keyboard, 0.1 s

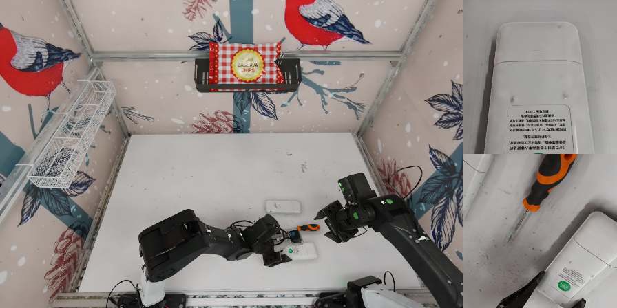R 284 733 323, -31 92 23, 50 36 -79, 52. L 187 852 284, 76 65 5, 9 -2 -100, 54. Camera 885, 0 77 64, 100 0 0

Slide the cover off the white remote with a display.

R> a2 f5 s2 k2 e3 l1 x12 L> x12
